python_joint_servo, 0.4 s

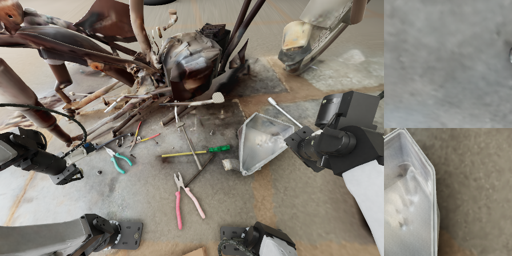R joints -19 67 57 -52 15 34, 252 -364 177, 35 -40 -85, -83 -55 -8, 34. L joints 44 91 53 -49 -3 82, 183 420 40, -1 6 -100, -60 -80 -4, 49. Camera 86 -44 560, 52 4 -86, 4 -100 -2
right.servo_j([-0.338, 1.165, 0.998, -0.900, 0.264, 0.601])
right.gripper.move(0.034)
left.servo_j([0.776, 1.595, 0.921, -0.859, -0.046, 1.424])
left.gripper.move(0.049)

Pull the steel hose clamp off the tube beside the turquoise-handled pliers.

right.gripper.move(0.035)
left.servo_j([0.779, 1.626, 0.923, -0.884, -0.043, 1.426])
left.gripper.move(0.044)
